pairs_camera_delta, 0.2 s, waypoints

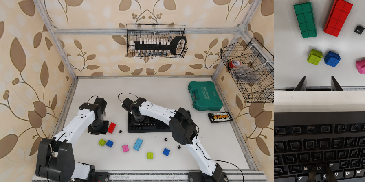R 27 201 964, 12 48 87, 99 -8 -9, 14. L -200 239 840, 1 64 77, 100 -1 -1, 36. Camera 905, -1 -63 -78

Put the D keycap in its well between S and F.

R: position x=+0 y=+1 z=+2 rotation rx=-6.5 ry=-5.6 rz=+3.3 grip=-6 | L: position x=+0 y=+0 z=+0 rotation rx=+0.0 ry=-0.1 rz=+0.0 grip=-1
